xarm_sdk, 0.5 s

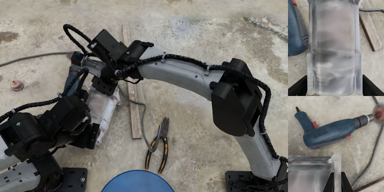R 275 190 122, 13 56 -82, 96 -26 -3, 11. L 131 215 107, 41 -17 -89, -26 -96 6, 85. Camera -107 26 775, 47 2 -88, 2 -100 -1
right.set_servo_cartesian([275.2, 189.6, 122.2, -178.2, -35.2, 73.6])
right.set_gripper_position(102)
left.set_servo_cartesian([131.5, 215.0, 107.3, 176.3, -26.3, -13.7])
left.set_gripper_position(771)

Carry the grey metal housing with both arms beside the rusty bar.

right.set_servo_cartesian([285.4, 196.8, 122.3, -183.3, -40.2, 78.3])
right.set_gripper_position(0)
left.set_servo_cartesian([150.0, 217.6, 96.2, 180.3, -32.4, -14.1])
left.set_gripper_position(406)
